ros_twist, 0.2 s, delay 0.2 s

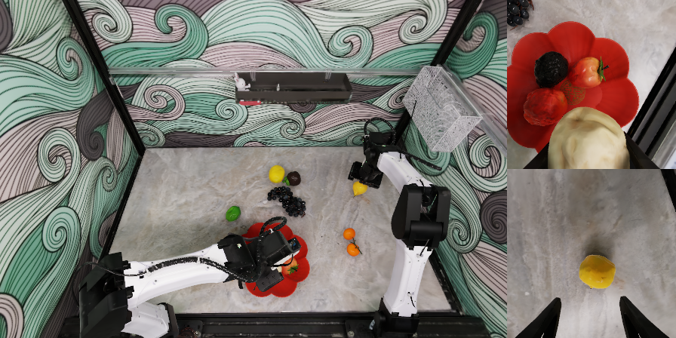R 491 -353 86, 31 -13 -94, -41 -91 -1, 64. L 147 11 125, 25 -33 -91, -88 -47 -7, 59. Camera -119 59 883, 64 0 -76, 0 -100 0

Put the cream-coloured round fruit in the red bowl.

right_twist: {linear: {x: 0.002, y: -0.002, z: 0.001}, angular: {x: 0.00, y: 0.00, z: 0.00}}
right_gripper: {position: 0.065}
left_twist: {linear: {x: 0.000, y: 0.000, z: 0.002}, angular: {x: 0.00, y: 0.00, z: 0.00}}
left_gripper: {position: 0.018}
